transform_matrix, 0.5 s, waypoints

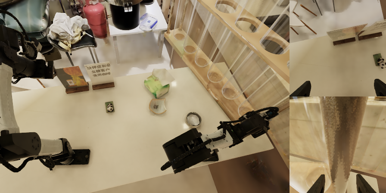R 117 -588 158, 41 -88 -25, -91 -42 0, 47. L 273 358 304, 47 1 -88, 0 -100 -1, 94. Camera -160 -30 841, 51 -3 -86, -3 -100 2
right matrix: 0.101 -0.906 0.411 0.117 -0.225 -0.423 -0.878 -0.588 0.969 -0.003 -0.246 0.158; gripper: 0.047
left matrix: 0.883 -0.001 0.470 0.273 -0.007 -1.000 0.011 0.358 0.470 -0.013 -0.883 0.304; gripper: 0.094

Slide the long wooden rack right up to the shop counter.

right matrix: 0.091 -0.954 0.286 0.090 -0.224 -0.300 -0.928 -0.595 0.970 0.020 -0.240 0.161; gripper: 0.000
